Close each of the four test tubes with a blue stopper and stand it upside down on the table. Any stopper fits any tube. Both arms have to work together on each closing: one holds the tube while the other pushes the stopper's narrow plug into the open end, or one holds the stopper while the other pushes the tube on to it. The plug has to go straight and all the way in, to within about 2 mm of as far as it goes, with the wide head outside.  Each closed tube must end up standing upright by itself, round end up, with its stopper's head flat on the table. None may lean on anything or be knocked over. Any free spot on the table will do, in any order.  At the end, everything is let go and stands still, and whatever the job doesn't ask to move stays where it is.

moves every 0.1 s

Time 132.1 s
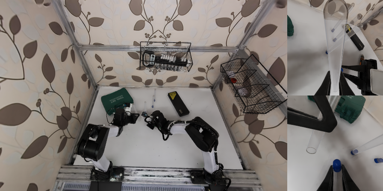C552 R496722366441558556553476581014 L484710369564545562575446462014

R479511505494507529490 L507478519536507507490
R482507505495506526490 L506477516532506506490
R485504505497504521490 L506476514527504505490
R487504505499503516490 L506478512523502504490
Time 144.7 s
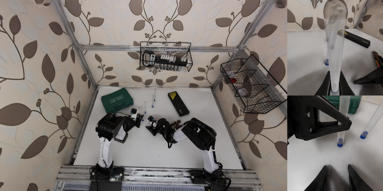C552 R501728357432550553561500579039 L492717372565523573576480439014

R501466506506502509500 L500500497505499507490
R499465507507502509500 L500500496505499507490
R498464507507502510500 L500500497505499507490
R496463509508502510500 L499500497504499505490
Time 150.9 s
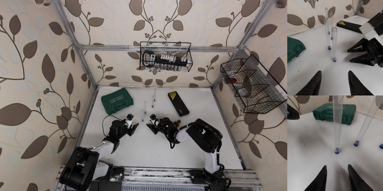C552 R502719358429542557562500578039 L479705352557541571578500437052

hold
hold
hold
hold
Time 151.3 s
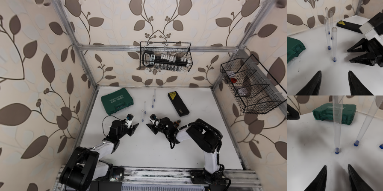C552 R502719358429542557562500578039 L479705352557541571578500437052

done
